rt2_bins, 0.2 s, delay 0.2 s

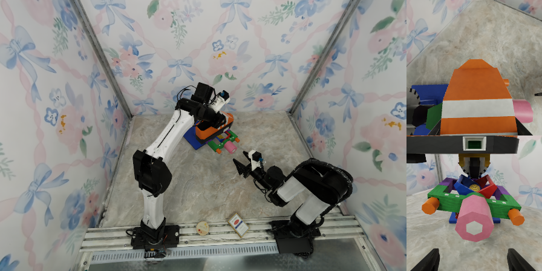R 300 -93 144, 81 59 -1, 59 -81 -1, 66. L 423 8 295, 42 -59 -69, -81 -59 1, 58. Camera -123 113 859, 62 -3 -78, -5 -100 1

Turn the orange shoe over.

0 128 128 127 128 128 128 75 128 128 125 129 129 128 208
